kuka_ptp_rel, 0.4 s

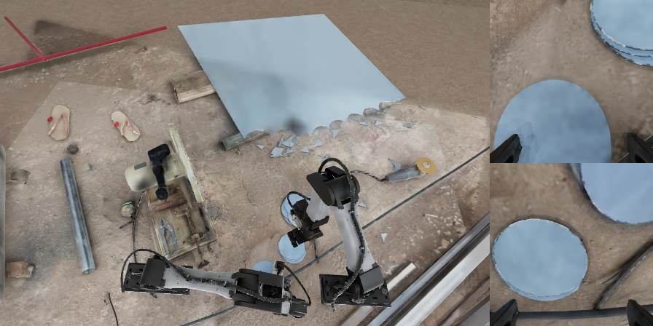R joints 25 148 45 12 0 0, 222 -207 74, -1 -1 -100, 42 -91 0, 93. L joints -96 178 104 -25 -40 -90, 71 -78 21, 65 5 -76, -10 -98 -16, 92. Camera -111 44 1224, 52 1 -85, 5 -100 2

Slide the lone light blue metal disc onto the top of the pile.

R: PTP_REL {A1 0.00, A2 0.00, A3 0.00, A4 0.06, A5 0.00, A6 0.00}
R: GRIP(93.2)
L: PTP_REL {A1 0.17, A2 0.18, A3 -1.37, A4 1.29, A5 1.93, A6 0.77}
L: GRIP(93.2)
